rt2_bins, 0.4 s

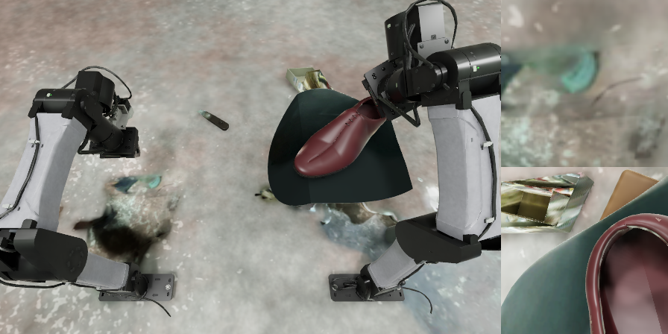R 379 -278 383, 59 -19 -78, -74 -50 -44, 38. L 321 321 222, 16 0 -99, 1 -100 0, 36. Camera -6 2 815, 43 0 -90, 0 -100 0

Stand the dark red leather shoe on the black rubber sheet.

0 128 128 128 128 128 128 147 128 128 128 128 128 128 155
